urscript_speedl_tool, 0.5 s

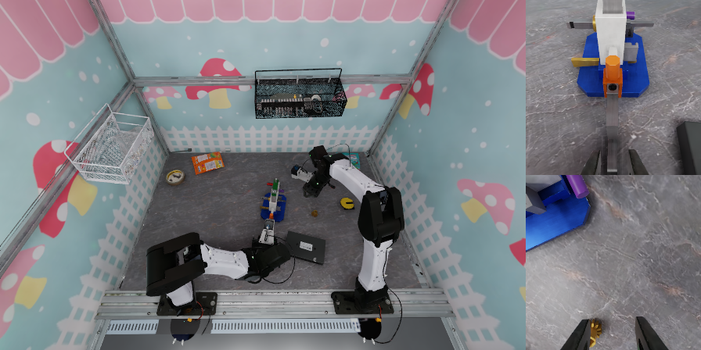R 200 782 536, -21 97 15, 55 -1 83, 37. L 25 815 353, 16 50 85, 98 0 -18, 22. Camera 876, 0 78 63, 100 0 0

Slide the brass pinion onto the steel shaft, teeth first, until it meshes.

speedl(in_tool([-0.037, -0.024, 0.009, 0.01, -0.40, -0.07]), a=5) # right
rq_move(151) # right
speedl(in_tool([0.000, 0.000, 0.000, 0.00, 0.00, 0.00]), a=5) # left
rq_move(196) # left
